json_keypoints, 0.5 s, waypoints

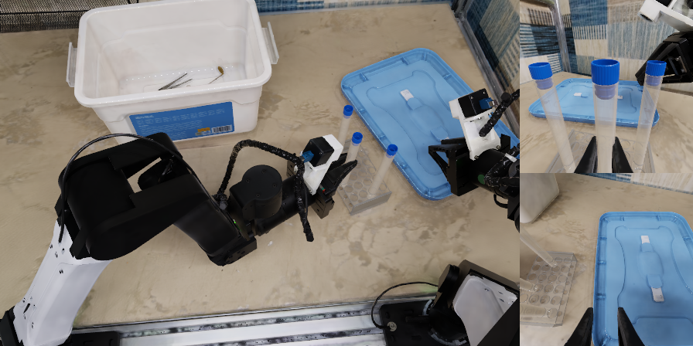R 252 -338 117, 78 28 -56, 34 -94 0, 24. L 250 -182 99, 46 -89 2, -89 -46 -1, 13. Camera -119 -1 714, 51 -5 -86, -9 -100 0
{"right": {"points": [158.4, -371.5, 184.8, 244.2, -316.9, 117.5, 259.3, -358.3, 117.5]}, "left": {"points": [194.5, -75.7, 97.3, 235.3, -189.8, 99.0, 264.8, -174.4, 99.2]}}

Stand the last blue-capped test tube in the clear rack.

{"right": {"points": [158.3, -371.6, 184.9, 244.1, -316.9, 117.6, 259.2, -358.4, 117.6]}, "left": {"points": [194.4, -75.8, 91.8, 241.1, -186.7, 92.7, 258.9, -177.5, 92.8]}}
